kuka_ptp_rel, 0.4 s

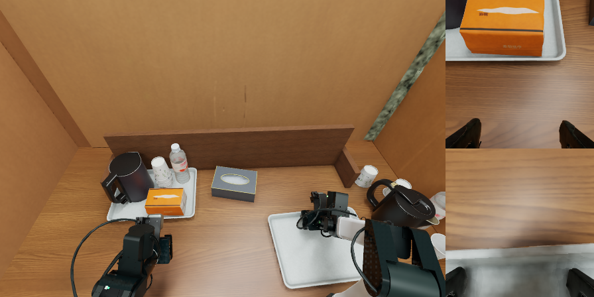R joints -14 94 34 2 -9 -13, 333 -310 19, 54 2 -84, 2 -100 -1, 69. L joints -10 33 28 -41 -8 -7, 216 233 153, 71 1 -70, 1 -100 0, 54. Camera -43 31 820, 69 0 -73, -2 -100 -2

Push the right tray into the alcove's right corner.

R: PTP_REL {A1 1.40, A2 9.57, A3 6.88, A4 8.77, A5 -0.87, A6 2.09}
R: GRIP(69.9)
L: GRIP(54.4)
